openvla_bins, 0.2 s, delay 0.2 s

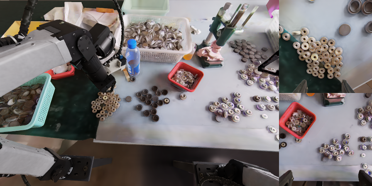R 369 -64 301, 4 -1 100, 100 3 -4, 93. L -134 -28 480, 6 38 92, 69 65 -31, 48. Camera 550, -2 -47 -88

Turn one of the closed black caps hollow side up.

128 128 128 128 128 128 255 144 134 142 121 131 143 130
